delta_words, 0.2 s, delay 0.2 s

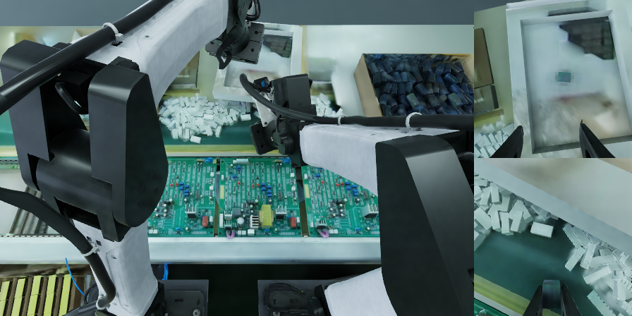R 58 527 324, -25 80 54, 92 2 39, 15. L 4 402 448, 14 84 53, 97 0 -25, 50. Camera 556, 0 90 43, 100 0 0

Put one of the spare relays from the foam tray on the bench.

R right 4 down 10 away 1 cw 1 tipright 1 close 15 L right 19 down 14 away 28 tipaway 2 cw 1 tipright 1 close 1
